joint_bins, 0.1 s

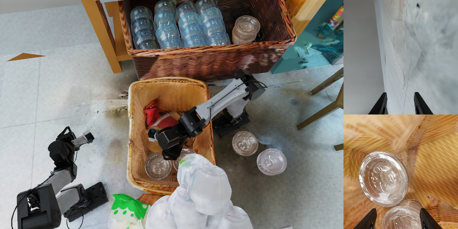R joints 93 91 72 -47 -1 53, -21 -26 153, -4 41 -91, 64 -69 -34, 61. L joints -12 70 6 41 0 90, 308 335 89, 90 -19 -40, -39 8 -92, 39. Camera -210 61 1079, 33 -18 -92, -48 -88 0

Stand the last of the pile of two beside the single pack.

128 129 127 131 129 130 164 128 128 128 128 128 128 107
